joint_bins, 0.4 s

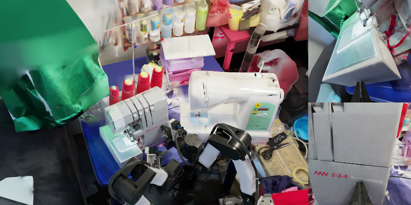R joints 46 116 36 80 13 1, 360 87 134, 84 55 -1, 55 -84 -1, 0. L joints -46 76 17 -22 -72 -37, 220 232 83, 72 63 -30, 32 -68 -66, 0. Camera -479 225 1338, 63 -7 -77, -11 -99 0

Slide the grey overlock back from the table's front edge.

128 128 129 127 129 128 0 130 129 128 130 129 128 0
